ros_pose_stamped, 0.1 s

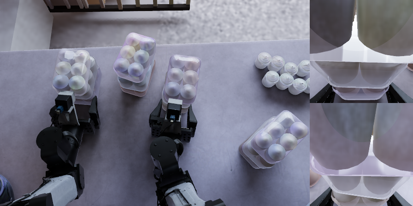R 532 -37 32, 96 -16 -24, -16 -99 0, 75. L 555 224 26, 96 -8 -27, -9 -100 1, 75. Camera 304 2 753, 31 2 -95, 0 -100 -2
right_pose: {position: {x: 0.5320, y: -0.0374, z: 0.0315}, orientation: {x: 0.784, y: -0.062, z: 0.615, w: 0.051}}
right_gripper: {position: 0.0749}
left_pose: {position: {x: 0.5548, y: 0.2237, z: 0.0258}, orientation: {x: 0.796, y: -0.032, z: 0.604, w: 0.028}}
left_gripper: {position: 0.0750}

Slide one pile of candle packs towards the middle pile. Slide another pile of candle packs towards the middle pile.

right_pose: {position: {x: 0.5331, y: -0.0290, z: 0.0334}, orientation: {x: 0.781, y: -0.046, z: 0.621, w: 0.038}}
right_gripper: {position: 0.0596}
left_pose: {position: {x: 0.5568, y: 0.2202, z: 0.0274}, orientation: {x: 0.790, y: -0.040, z: 0.611, w: 0.038}}
left_gripper: {position: 0.0598}
